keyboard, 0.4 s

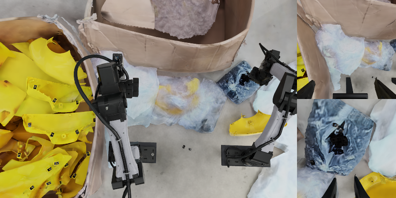R 577 1341 335, 1 100 1, 88 -1 -47, 26. L -103 886 213, 3 88 48, 100 -1 -3, 92. Camera 1504, 0 99 17, 100 0 0

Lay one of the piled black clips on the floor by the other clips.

R> d4 f4 w9 e17 x1
